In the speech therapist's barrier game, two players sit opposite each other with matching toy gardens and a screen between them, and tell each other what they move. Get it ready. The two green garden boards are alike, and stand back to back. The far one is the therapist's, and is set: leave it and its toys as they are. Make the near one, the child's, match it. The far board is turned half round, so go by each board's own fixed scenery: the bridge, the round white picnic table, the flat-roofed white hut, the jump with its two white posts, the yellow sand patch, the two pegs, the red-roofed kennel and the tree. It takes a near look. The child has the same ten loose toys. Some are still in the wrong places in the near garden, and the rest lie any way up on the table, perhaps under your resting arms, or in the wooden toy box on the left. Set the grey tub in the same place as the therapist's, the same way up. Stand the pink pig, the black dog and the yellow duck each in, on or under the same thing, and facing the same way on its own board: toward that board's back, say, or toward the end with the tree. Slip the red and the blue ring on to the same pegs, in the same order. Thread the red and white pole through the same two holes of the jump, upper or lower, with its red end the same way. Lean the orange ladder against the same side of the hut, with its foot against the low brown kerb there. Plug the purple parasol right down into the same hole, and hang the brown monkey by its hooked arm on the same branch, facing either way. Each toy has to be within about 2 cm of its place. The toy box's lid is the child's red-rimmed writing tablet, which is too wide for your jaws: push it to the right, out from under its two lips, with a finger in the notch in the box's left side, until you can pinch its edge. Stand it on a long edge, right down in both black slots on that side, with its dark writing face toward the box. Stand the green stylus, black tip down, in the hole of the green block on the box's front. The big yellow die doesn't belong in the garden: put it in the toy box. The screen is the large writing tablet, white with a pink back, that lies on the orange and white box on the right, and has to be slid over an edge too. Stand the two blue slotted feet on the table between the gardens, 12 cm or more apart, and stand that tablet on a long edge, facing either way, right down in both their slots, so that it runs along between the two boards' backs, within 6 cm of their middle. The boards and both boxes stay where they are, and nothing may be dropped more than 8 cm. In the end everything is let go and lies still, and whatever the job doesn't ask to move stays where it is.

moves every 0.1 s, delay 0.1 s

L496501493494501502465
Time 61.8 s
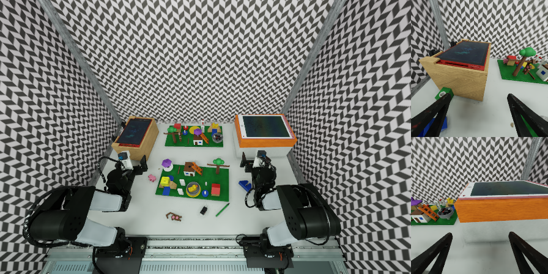C549 R554660360502509600600502498092 L400665358492517598600497509092

L492502486487502504465
L490503480482504505481
L490510477477506506500
L492518481472508506500
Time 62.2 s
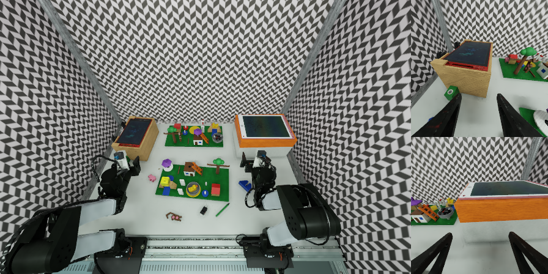C549 R554660360502509600600502498092 L398661355491521597600499509057

L494520482469509505500
L490511492469510503500
L487504500470510501500
L480493517473510500500
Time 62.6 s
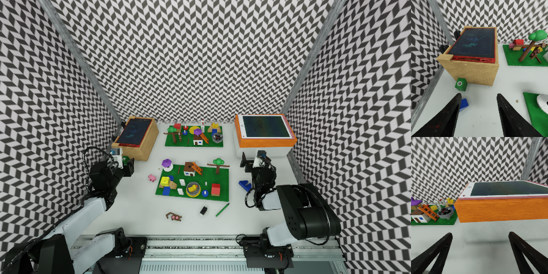C549 R554660360502509600600502498092 L391660352493544590600507504057

L478489528475510499500
L479492530479509498500
L482495528484508498500
L485498524487507497500
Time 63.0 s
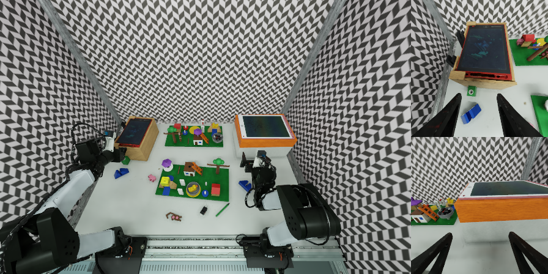C549 R554660360502509600600502498092 L382653364497560580600508498057

L491501516490505497500
L489499519492505497500
L486497523492505497500
L480495531493505497500
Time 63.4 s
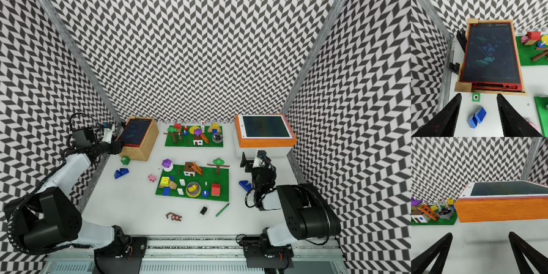C549 R554660360502509600600502498092 L377652371501568573600506494057

L478497533493504497500
L480500531493504497500
L482501530494504497500
L482504530495504497500
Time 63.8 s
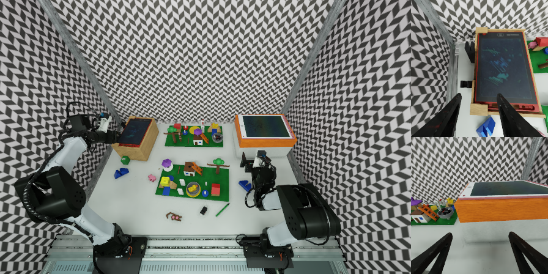C549 R554660360502509600600502498092 L369650384502571570600504492057

L482506529495504497500
L483507526496504497500
L488507518496503497500
L493510511496503497500
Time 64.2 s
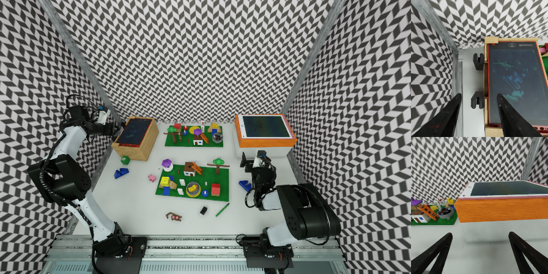C549 R554660360502509600600502498092 L362650395504573568599504491057

L496512509497503497500
L496513509498503498500
L496514508498502498500
L496511507498502498500
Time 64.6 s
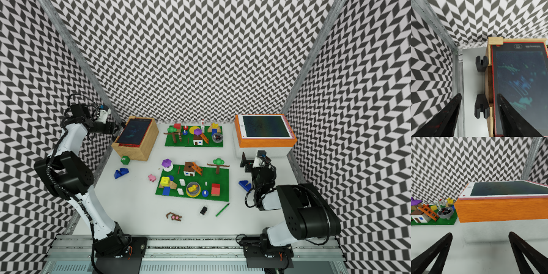C549 R554660360502509600600502498092 L360653398505575566599503490057

L496508507
L496507507
L497508507
L497509506
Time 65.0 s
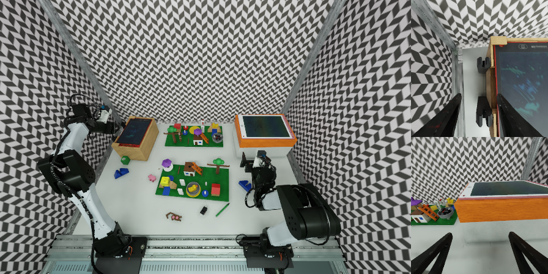C549 R554660360502509600600502498092 L359655400505576565599502489057

L497507505
L498505503
L499503502
L499502501
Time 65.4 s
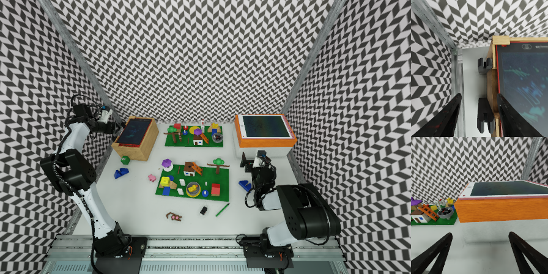C549 R554660360502509600600502498092 L359657401505576565599502489057

L499502501
L499503501
L499503500
L500502500
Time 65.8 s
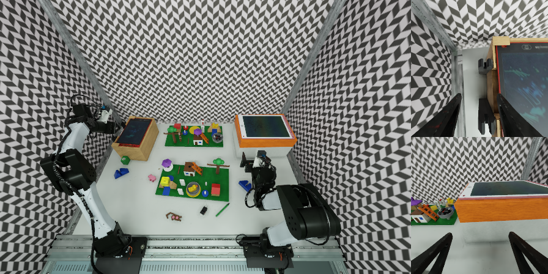C549 R554660360502509600600502498092 L359657402507576565599501488057

hold
hold
hold
hold
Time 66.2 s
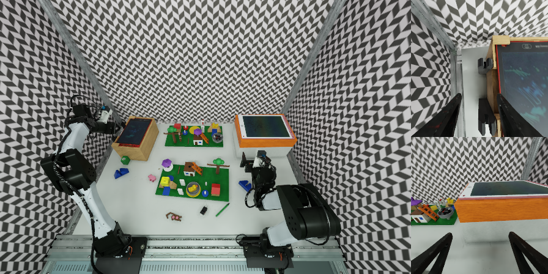C549 R554660360502509600600502498092 L359657402507576565599501488057

hold
L501505502501499500500
L502510504503497500500
L505515503502497500500
L509516500501496500500
L514503500502496501500
L519494500503497502500
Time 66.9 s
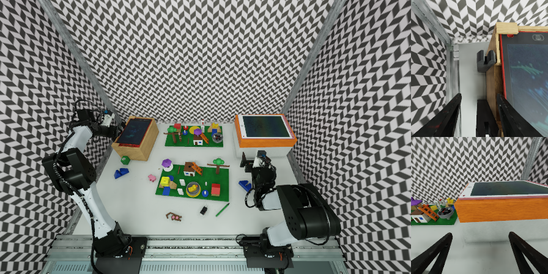C549 R554660360502509600600502498092 L359665401508577563599499490057

L526487498503498502500
L531487497502499502500
L531488496
L529488496502498501500
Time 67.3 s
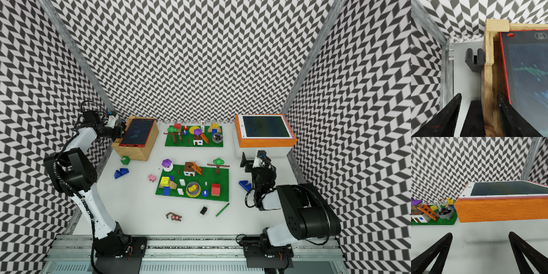C549 R554660360502509600600502498092 L364666401507577564600499490057

L524488496502498501500
L527490494
L526492492499502498500
L525494491497504496500
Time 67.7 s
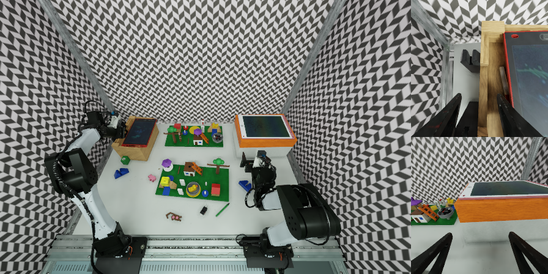C549 R554660360502509600600502498092 L366666401503576565600503493057

L519485489495505495500
L514475488495504494500
L513459490499501493500
L509448494504497495500
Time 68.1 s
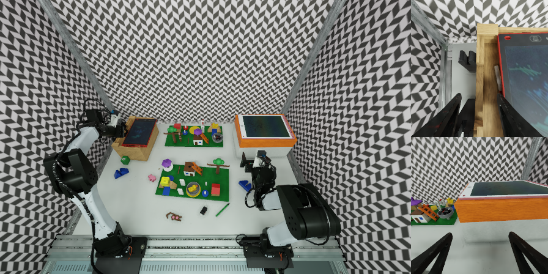C549 R554660360502509600600502498092 L368662400506577564600500491057

L517447481509491492500
L524441469514487489500
L528447459517485486500
L527453464519485486500
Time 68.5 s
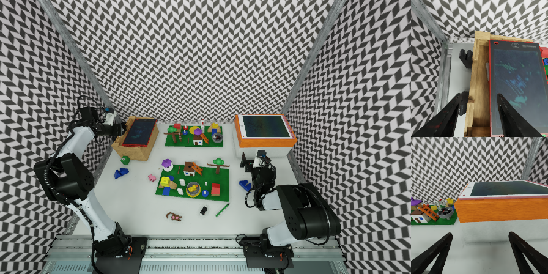C549 R554660360502509600600502498092 L372653393507574567600492499057

L523466475518487488500
L520481476515487487500
L520488473514487487500
L519490472512488488500
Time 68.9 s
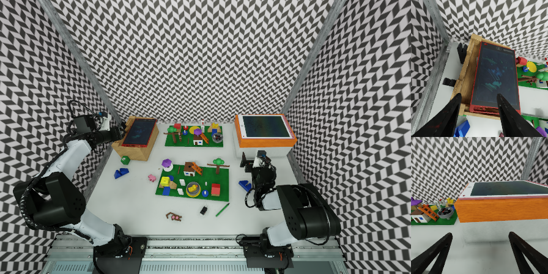C549 R554660360502509600600502498092 L379647381506565576597479510057

L519487471514488487500
L518487471515487487500
L514490475513488488500
L516493475514488486500
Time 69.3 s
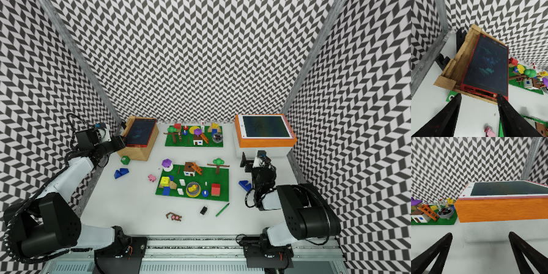C549 R554660360502509600600502498092 L385650370506559580592465519057

L517494476515487484500
L519499472515486481500
L518497475516486479500
L515493481518486478500
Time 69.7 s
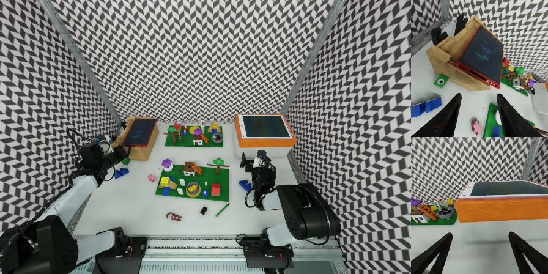C549 R554660360502509600600502498092 L392654360507552585582449524057

L514493485518487477500
L513493489518488477500
L511492492518488476500
L510491496517489475500
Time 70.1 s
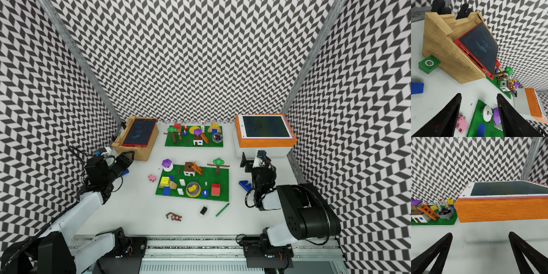C549 R554660360502509600600502498092 L398657354509543590568432526057

L510489499517489475500
L510486503518490475500
L510486504518491474500
L509486506517492474500
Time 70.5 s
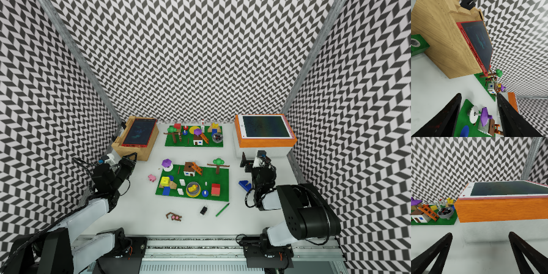C549 R554660360502509600600502498092 L403660353511530595545414522057

L508483507517493473500
L510482513517494474500
L510483515515495476500
L507481511513496482500
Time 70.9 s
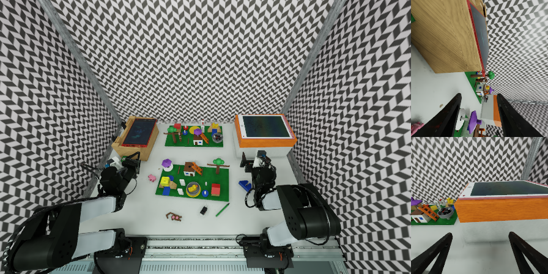C549 R554660360502509600600502498092 L407662356513521597525405518057

L503480509512496487500
L501481508511496490500
L502488508508497492500
L502492506507497493500
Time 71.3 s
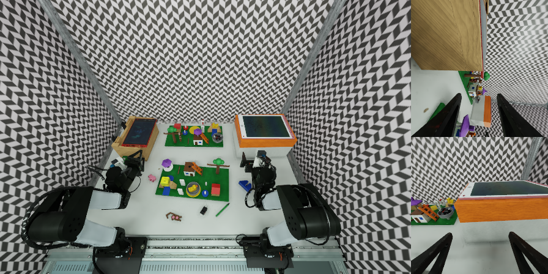C549 R554660360502509600600502498092 L410664360515515598509401514057

L502490506507497494500
L502491505506497495500
L501491505506498495500
L501491505506498495500
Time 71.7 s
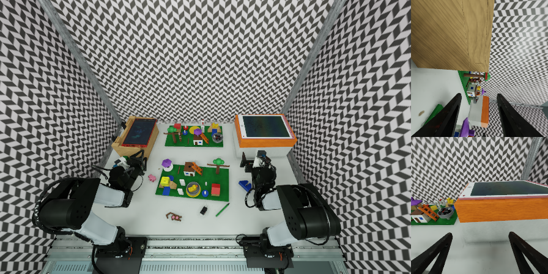C549 R554660360502509600600502498092 L412665362515514598505401513057

L500491503505498496500
L500489501505498497500
L500487499505498498500
L500488499505498499500
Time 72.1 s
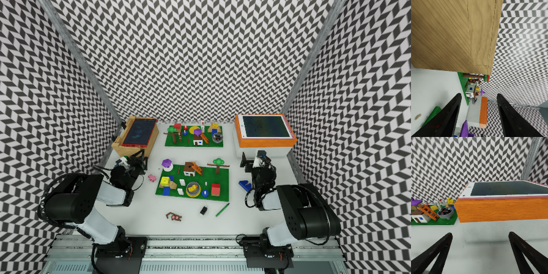C549 R554660360502509600600502498092 L412666363516513598501401513057

L500489499505498499500
L500489499505498499500
L499491499504498499500
L498495499
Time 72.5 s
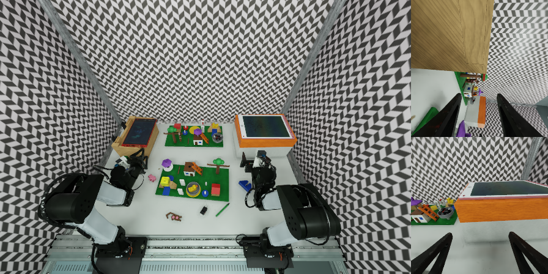C549 R554660360502509600600502498092 L412664363516509598501400509057

L498498498
L499500498
L500502498
L501502498
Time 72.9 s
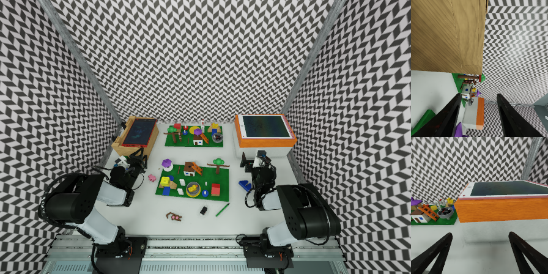C549 R554660360502509600600502498092 L412663363514507599500400508057

L501501499
hold
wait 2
L495497509504495501500
L491495517508491501500
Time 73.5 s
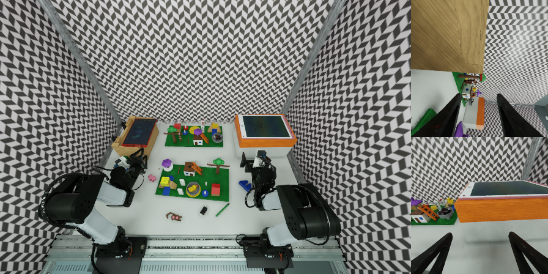C549 R554660360502509600600502498092 L412663363514508599500400508057

L490495518508491501500
L492495521507492502500
L494493519506494502500
L497497520505496502500
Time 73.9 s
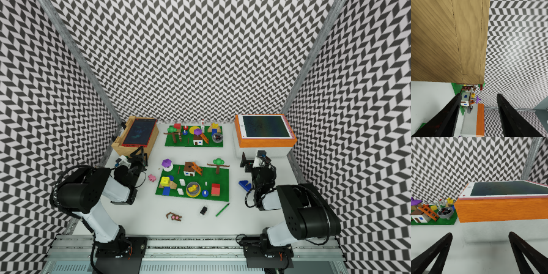C549 R554660360502509600600502498092 L410663368506503600500400503057

L498501514502498502500
L498504511
L499503510500499502500
L500505512
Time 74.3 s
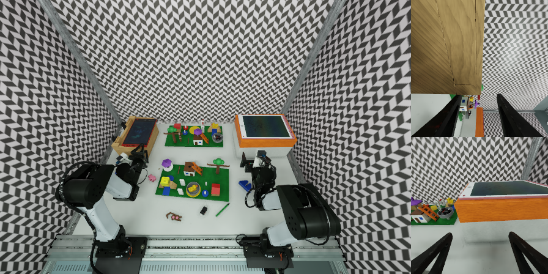C549 R554660360502509600600502498092 L409663371504501600500400501057

L500506511
L500505510
L500501510500500501500
L500501509
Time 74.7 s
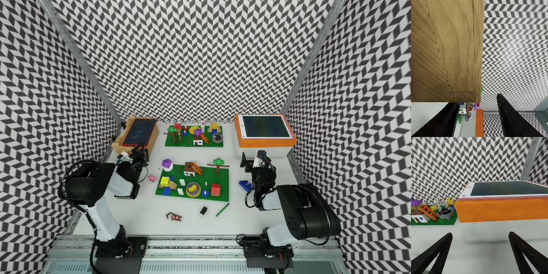C549 R554660360502509600600502498092 L409662374504499600500400499057

L501504507
L500507505
L500508504
L500508504
L500507504
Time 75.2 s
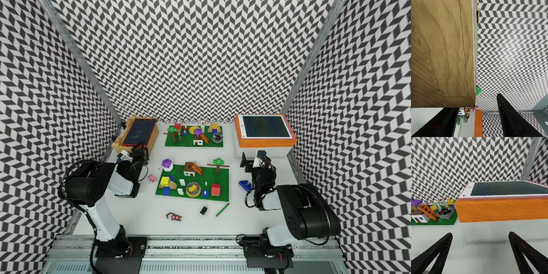C549 R554660360502509600600502498092 L409661375504498600500400498057

L500506504
L500504502
L500503501
L500502501
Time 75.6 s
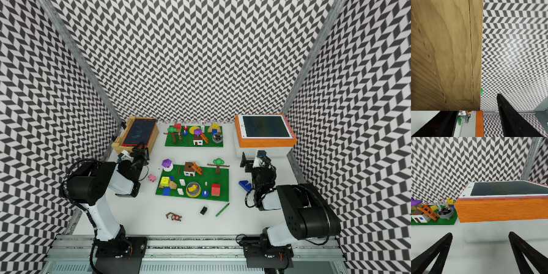C549 R554660360502509600600502498092 L409663375504499600500400499057

hold
hold
hold
hold
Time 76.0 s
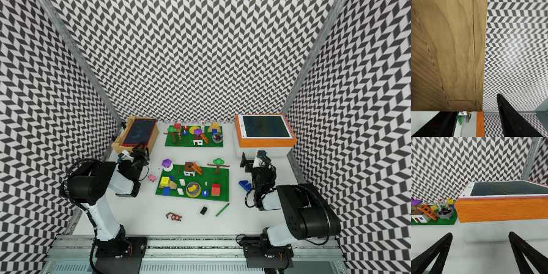C549 R554660360502509600600502498092 L410663376504500600501400500057

L499500500500500500460
L499500500500500500460
L500499500500500499460
L501500500500500499482
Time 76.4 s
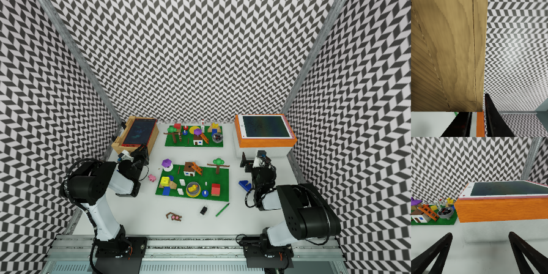C549 R554660360502509600600502498092 L410663376504500600501400500012

L500500500500500499495
L499500499500500499495
L499500499500500499495
L500487500502500501495
L499474500503501503495
L498472494501502506495
L498472489499503509495
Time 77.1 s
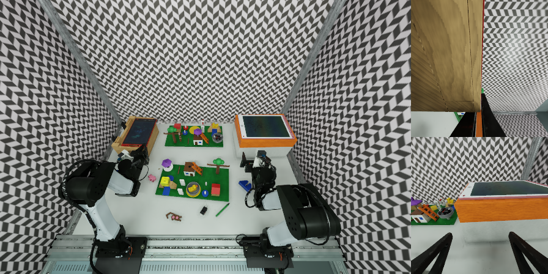C549 R554660360502509600600502498092 L410663376504501600501400501006

L491468483501504517495
L485467479503504523495
L482469479504504528495
L483471480506505531495
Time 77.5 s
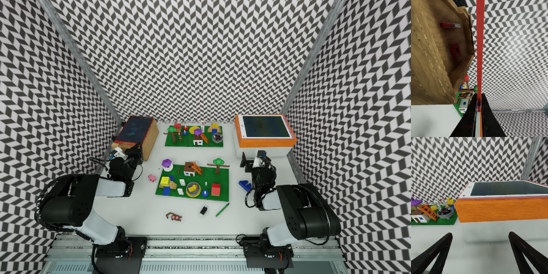C549 R554660360502509600600502498092 L405654372505503600515401503006

L486476482506506532495
L486479483506506532495
L486481485506506532495
L486480487507506533495
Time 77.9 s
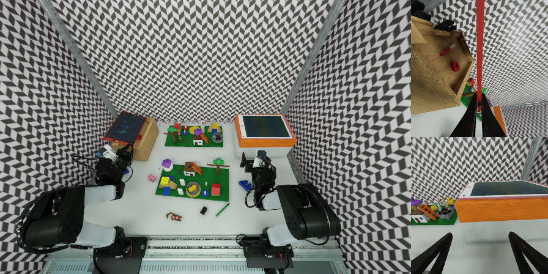C549 R554660360502509600600502498092 L398650368505504600538407501006

L485479491508506533495
L484476495509507534495
L482474498511507534495
L480469501512507535495
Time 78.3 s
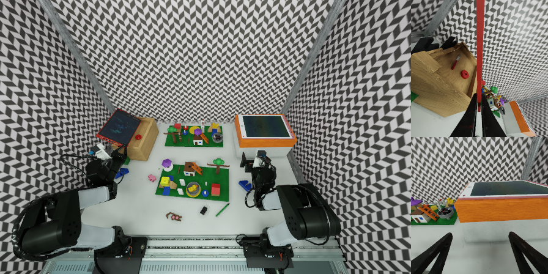C549 R554660360502509600600502498092 L389649365507506600564423500006

L480470503513506535495
L479475504511506535495
L479481505510506535495
L477483506510506535495
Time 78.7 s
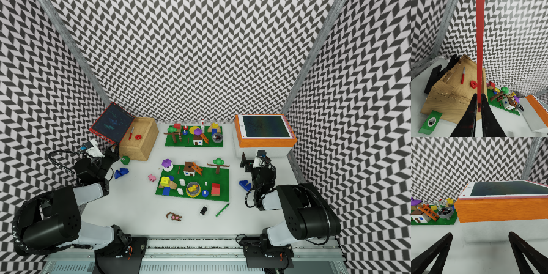C549 R554660360502509600600502498092 L380646366508503600583444495006

L476484509510505535495
L475485510511505535495
L473485512512503535495
L473484512513502532495
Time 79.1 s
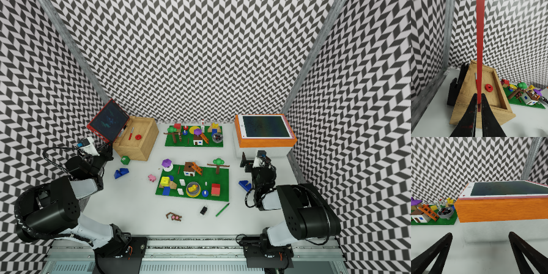C549 R554660360502509600600502498092 L372647369510503599594466492006

L480482509512502527495
L487486507510502521495
L493488505509502517495
L494492505508502514495
